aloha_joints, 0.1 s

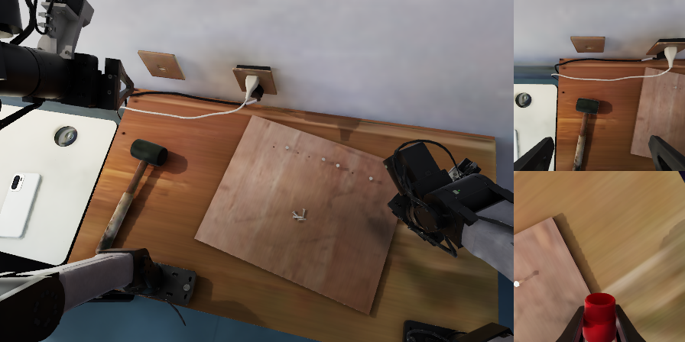R joints 35 83 51 -52 18 69, 232 -203 77, 25 -18 -95, -57 -82 1, 27. L joints 12 77 100 -84 7 10, 279 354 324, 49 0 -87, 1 -100 0, 92. Camera 46 12 738, 31 16 -94, 21 -97 -10
[0.216, 1.339, 1.745, -1.463, 0.117, 0.173, 1.00, 0.606, 1.450, 0.896, -0.905, 0.309, 1.206, 0.30]

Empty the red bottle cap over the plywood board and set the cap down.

[0.216, 1.339, 1.745, -1.463, 0.117, 0.173, 1.00, 0.603, 1.448, 0.896, -0.904, 0.305, 1.200, 0.26]
